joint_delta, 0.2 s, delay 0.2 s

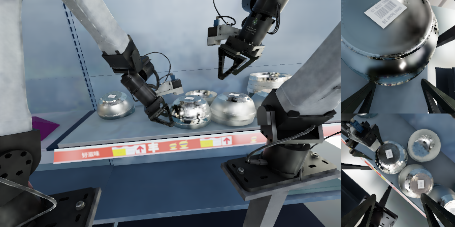R joints -14 59 56 -71 -19 -46, 204 -227 177, 34 24 -91, 57 -82 0, 92. L joints -33 108 59 -23 33 51, 264 -50 28, -8 -60 -80, -100 1 9, 91. Camera -171 20 244, 90 -16 -41, -20 -98 -5

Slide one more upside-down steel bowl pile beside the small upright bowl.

R500500500500500500499 L540743906124567925501
